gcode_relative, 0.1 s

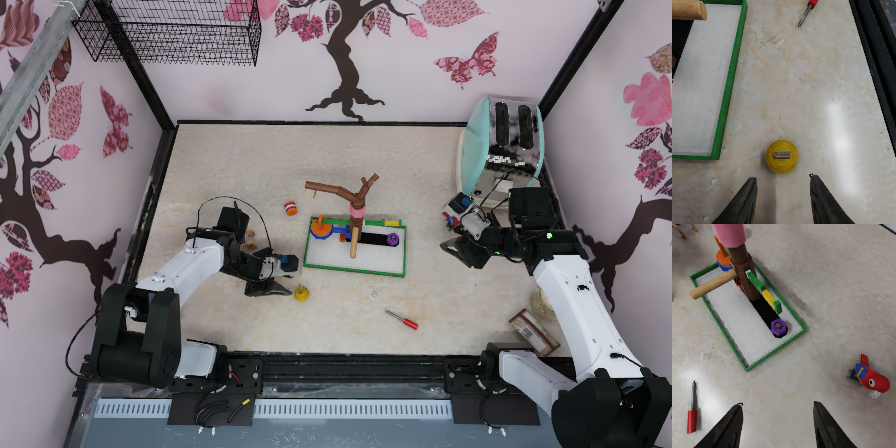R 258 -213 179, 43 51 -74, 76 -65 -1, 51. L 193 152 75, -6 -70 -71, -100 7 1, 38. Camera -120 42 918, 49 0 -87, 0 -100 0

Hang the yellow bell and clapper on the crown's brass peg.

T1 G91 G1 X0.0 Y0.0 Z0.0 A0.0 B0.0 C0.0 S51.6
T2 G91 G1 X0.4 Y-2.7 Z-3.3 A0.1 B0.1 C-0.1 S38.6
